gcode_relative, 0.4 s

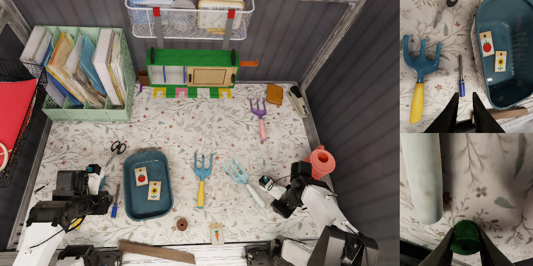R 164 -354 16, -2 1 -100, 69 -73 -2, 37. L 187 260 93, 31 -24 -92, -6 -97 23, 26. Camera 12 -1 908, 46 -7 -89, -4 -100 5

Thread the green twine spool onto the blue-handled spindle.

T1 G91 G1 X0.0 Y0.0 Z0.0 A0.0 B0.0 C0.0 S0.0
T2 G91 G1 X-9.8 Y7.1 Z-5.1 A-0.2 B1.1 C-0.1 S25.9
